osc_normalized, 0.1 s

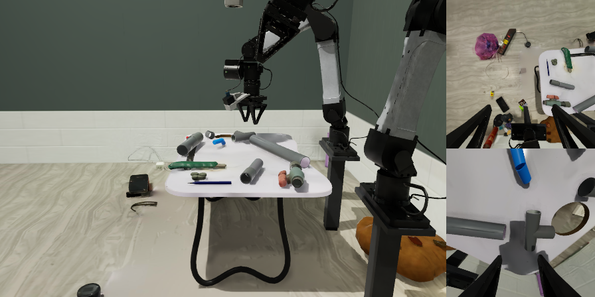R 291 -343 83, 1 0 -100, 60 -80 0, 57. L 275 275 315, 47 1 -88, 1 -100 -1, 95. Camera 294 938 319, 7 -96 -26, -100 -8 0

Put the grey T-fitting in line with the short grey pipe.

[0.002, -0.034, -0.021, 0.002, 0.001, -0.016, -0.21, 0.000, 0.000, 0.000, 0.000, 0.000, 0.000, -1.00]
